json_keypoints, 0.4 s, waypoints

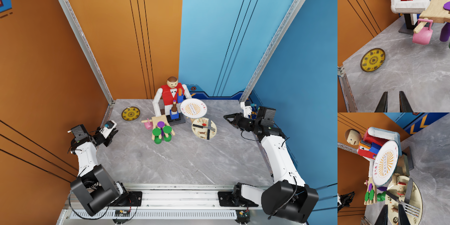R 345 -255 283, 67 62 -41, 11 -63 -77, 14. L 315 373 201, 76 -46 -46, -62 -72 -32, 17. Camera -123 55 885, 64 1 -77, 0 -100 -1
{"right": {"points": [264.3, -329.1, 331.7, 343.1, -244.2, 296.0, 346.9, -265.8, 269.6]}, "left": {"points": [223.3, 427.9, 255.9, 303.5, 359.8, 195.3, 326.2, 386.1, 206.9]}}

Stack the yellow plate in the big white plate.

{"right": {"points": [231.2, -352.2, 318.5, 307.6, -267.0, 278.6, 316.7, -291.9, 257.2]}, "left": {"points": [264.2, 431.0, 218.6, 342.8, 381.7, 140.4, 365.8, 402.0, 158.9]}}
